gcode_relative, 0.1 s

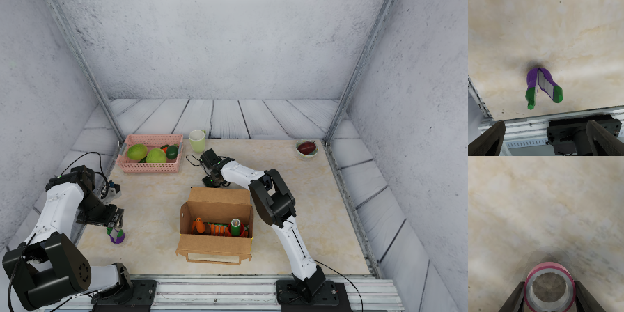R 424 38 35, 33 25 -91, 60 -80 0, 48. L 186 380 141, 0 -1 -100, -15 -99 1, 85. Camera -145 -56 875, 66 0 -75, 0 -100 1

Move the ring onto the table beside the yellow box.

T1 G91 G1 X0.0 Y0.0 Z-3.3 A0.2 B0.2 C0.0 S45.4
T2 G91 G1 X0.0 Y0.0 Z0.0 A0.0 B0.0 C0.0 S86.0
